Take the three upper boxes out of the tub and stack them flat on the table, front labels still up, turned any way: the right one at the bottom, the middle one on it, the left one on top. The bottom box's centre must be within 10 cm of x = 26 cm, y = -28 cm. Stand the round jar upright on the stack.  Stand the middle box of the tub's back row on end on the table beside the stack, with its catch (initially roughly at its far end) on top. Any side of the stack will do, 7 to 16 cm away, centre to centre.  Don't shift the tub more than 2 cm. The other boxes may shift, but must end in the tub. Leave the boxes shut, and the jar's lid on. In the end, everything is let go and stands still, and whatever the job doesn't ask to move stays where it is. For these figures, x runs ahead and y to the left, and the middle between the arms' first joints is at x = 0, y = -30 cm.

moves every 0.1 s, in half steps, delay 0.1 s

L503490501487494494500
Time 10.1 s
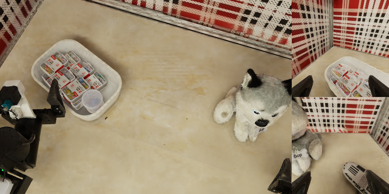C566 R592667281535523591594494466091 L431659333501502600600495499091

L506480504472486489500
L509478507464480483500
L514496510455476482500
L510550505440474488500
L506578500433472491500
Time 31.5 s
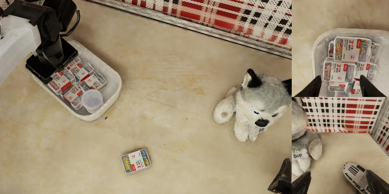C566 R592667281535523591594494466091 L437674350483597515564500577062

L504530500
L502526499
L502520499
L503514501
L504510500
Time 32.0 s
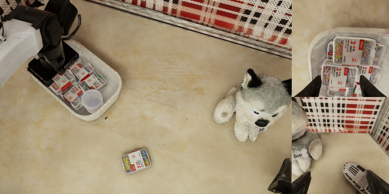C566 R592667281535523591594494466091 L437677350483597515564500577062

L504510499
L504510499
L503510497
L504508499
L504504499
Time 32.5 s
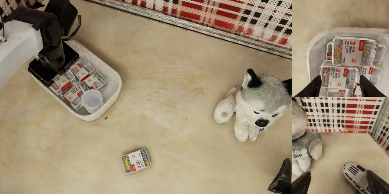C566 R592667281535523591594494466091 L437678350483597515564499577062

L502504499
hold
hold
hold
L499508498500500500527
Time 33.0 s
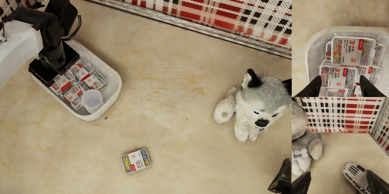C566 R592667281535523591594494466091 L438678350484598515564499577062

L499514498500500500527
L500518500500500500515
L500516500
L497518499
L497520497
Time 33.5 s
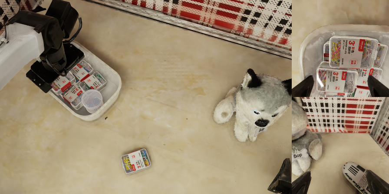C566 R592667281535523591594494466091 L438680350485598516564498577088

L497516497
L496512495
L495508493
L495506493
L495506493
L495506493
L495506493
L495506493
L495504493
L495504493
L495504493
L495504493
L495504493
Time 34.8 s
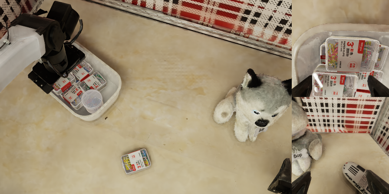C566 R592667281535523591594494466091 L438682351485598517564497577088

L495502493
L495500493
L495500493
L495500493
L496500495
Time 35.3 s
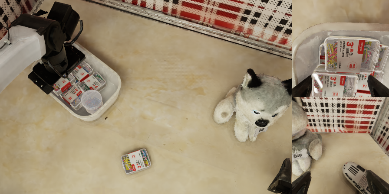C566 R592667281535523591594494466091 L438683350485598516564497577088

L497498499
L498496501
L499496503
L499496503
L501496504
L501496502
L501496502
L501496502
L499496503
L501496502503500501470
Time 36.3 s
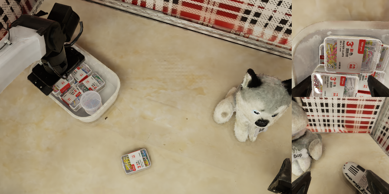C566 R592667281535523591594494465091 L438683349484598514564499577088

L501496502503500501470
L503496509504500499483
L506496511506500498489
L506496511506500498489
L506496511506500498489
L506484511
L508474510
L514430503506504498490
L519386499506506498490
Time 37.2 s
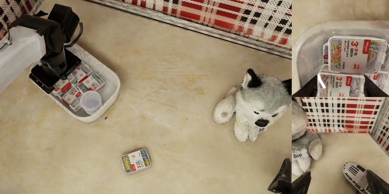C566 R592667281535523591594494465091 L437683348483598513564501577069

L537384478506510498490
L548400452503512497490
L560426427499516498490
L566446420499516498490
L564460419501512497490
